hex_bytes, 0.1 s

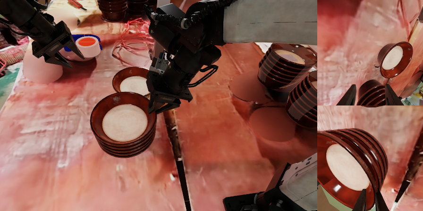R 9 331 254, -41 91 -11, 88 42 20, 14. L -229 309 410, 39 90 19, 79 -44 43, 43. Camera 465, 5 78 63, 100 -7 0

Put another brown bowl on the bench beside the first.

8047EB7FA8178047F9FFF8008008008008008008A6
